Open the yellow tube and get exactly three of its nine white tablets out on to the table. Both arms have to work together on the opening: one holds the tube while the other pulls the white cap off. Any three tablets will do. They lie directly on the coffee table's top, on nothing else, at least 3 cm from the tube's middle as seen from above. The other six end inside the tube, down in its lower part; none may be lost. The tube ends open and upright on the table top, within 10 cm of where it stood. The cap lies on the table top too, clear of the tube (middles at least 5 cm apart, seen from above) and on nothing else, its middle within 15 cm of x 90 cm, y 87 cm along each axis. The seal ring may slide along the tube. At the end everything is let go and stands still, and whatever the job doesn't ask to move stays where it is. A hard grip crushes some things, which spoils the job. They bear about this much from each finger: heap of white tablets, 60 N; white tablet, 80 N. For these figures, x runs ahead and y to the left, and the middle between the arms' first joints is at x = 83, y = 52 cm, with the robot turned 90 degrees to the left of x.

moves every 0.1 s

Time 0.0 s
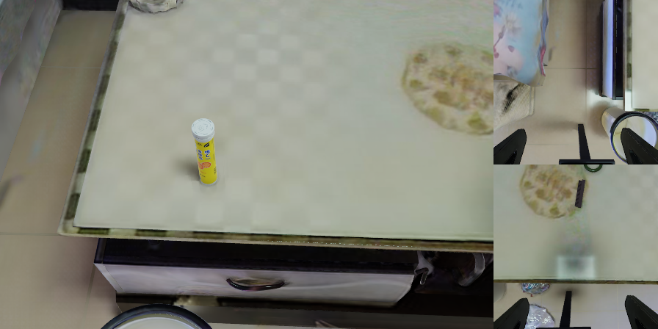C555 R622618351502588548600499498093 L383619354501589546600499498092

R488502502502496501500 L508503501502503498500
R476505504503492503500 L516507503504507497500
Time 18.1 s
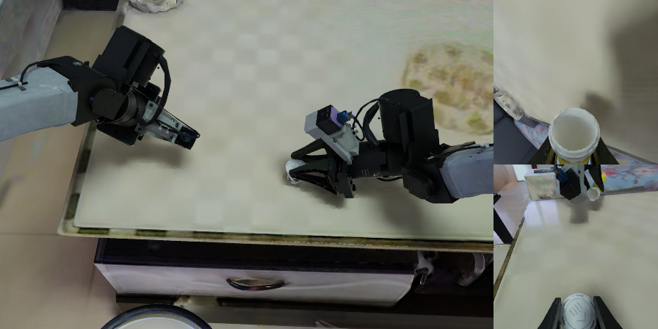C555 R518670369408536516518501598032 L455670396503582558455553428031

R501502500 L501508508503498499490
R500502500 L501505507503498499490
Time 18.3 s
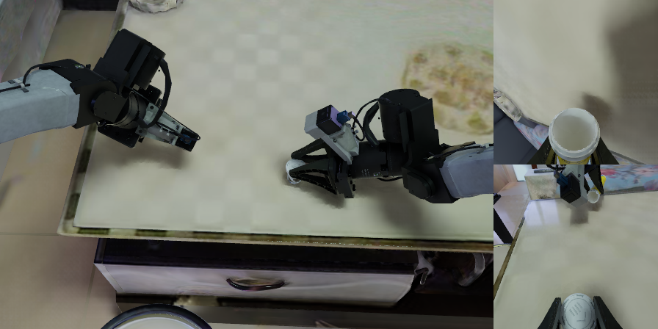C555 R518670369408536516518501598032 L455671396503582558455553428031

R500502500 L501503508503498499490
R501502500 L501501508503499499490
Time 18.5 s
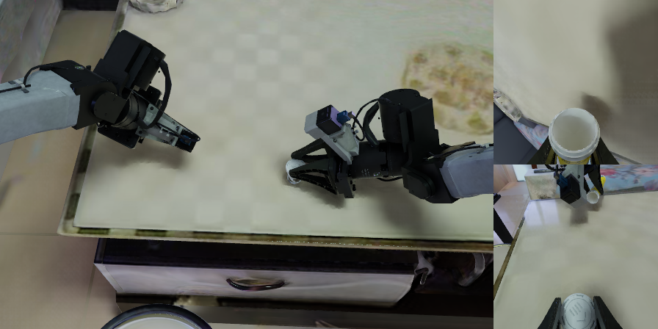C555 R518670369408536516518501598032 L455672396503581558455553428031

R501502500 L501501508503499499490
L501501507503498499490
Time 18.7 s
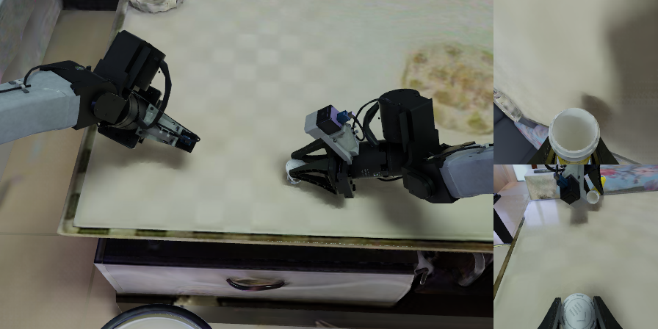C555 R518670369408536516518501598032 L455672396503581558455553428031

L501501508503498499490
L500501506
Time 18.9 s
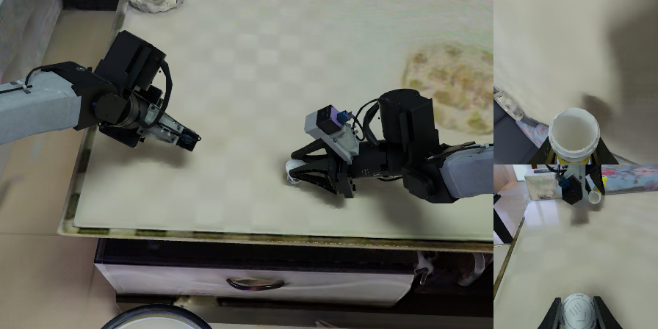C555 R518670369408536516518501598032 L456672397503580559455554429031

L500501504
L500499503
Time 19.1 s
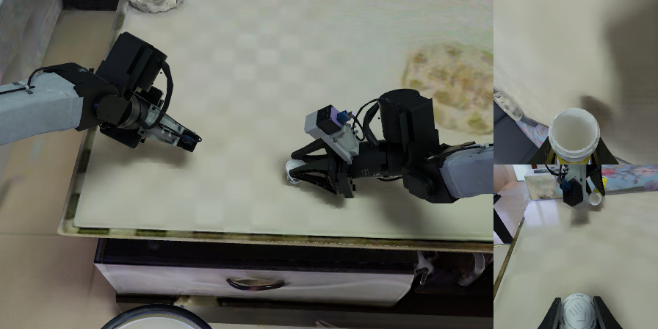C555 R518670369408536516518501598032 L456672397502580559455554429031

L500498502
L500498502
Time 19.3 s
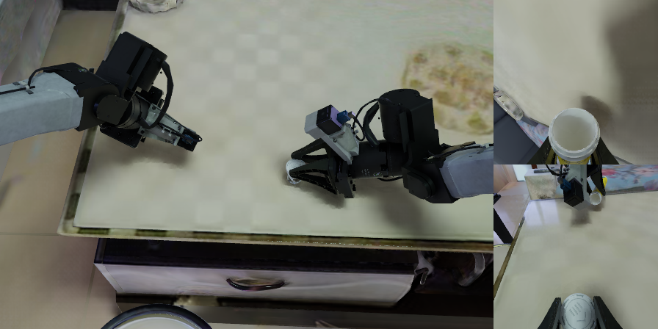C555 R518670369408536516518501598032 L456672398502580560455554429031

L500498501
hold
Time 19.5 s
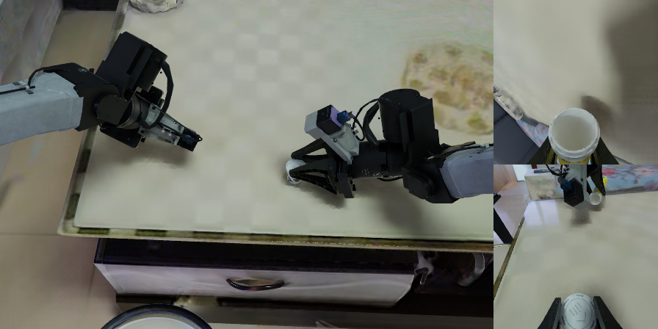C555 R518670369408536516518501598032 L456672398502580560455554429031

hold
hold
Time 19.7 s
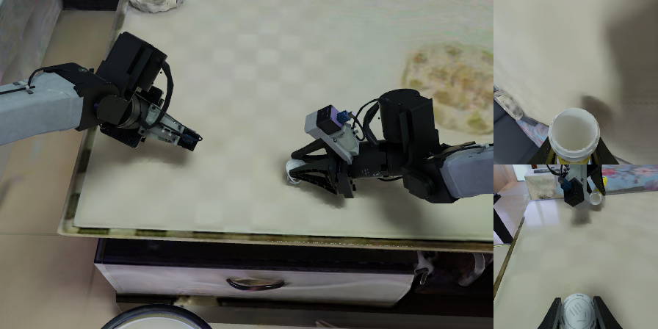C555 R518670369408536516518501598032 L456672398502580560456554429031

L500498501
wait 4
R500501500499500500514
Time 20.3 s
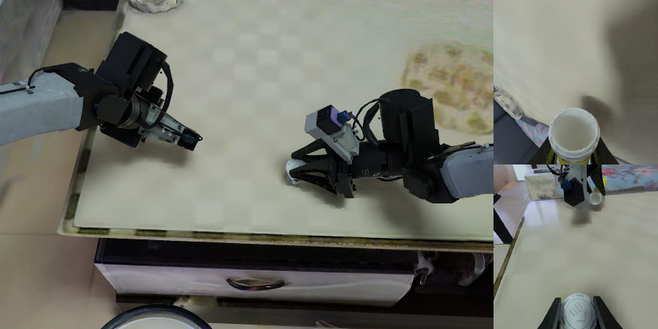C555 R518670369408536516518501598032 L456672398502580560456555429031

R500501500499500500509
R500501500499500500507
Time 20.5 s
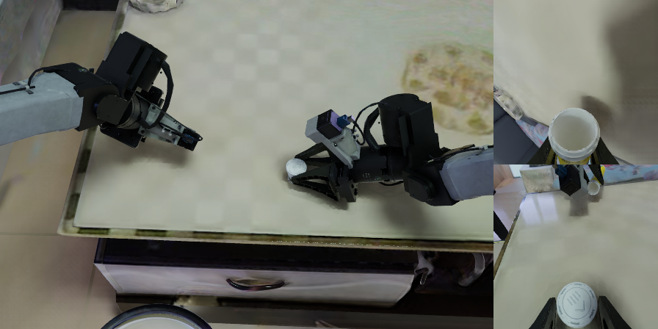C555 R520674369410539517520503598042 L456672398502580560456555429031

R495488501502498503500
R493480500504497504500
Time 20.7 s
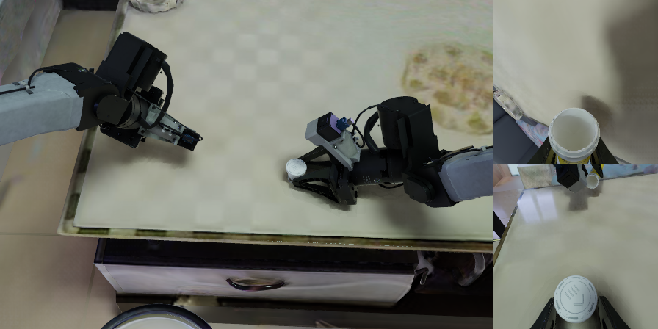C555 R520676369410541518521504598041 L456672398502580560456555429031

R493480500504497504500
R493480500504497504500
R494481501504498504514
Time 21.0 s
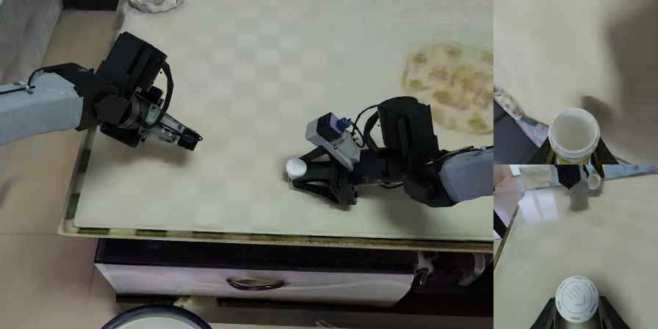C555 R520676369410540517520504598044 L456672398502580560456555429031

R494481503504498503514
R496484503503499503508
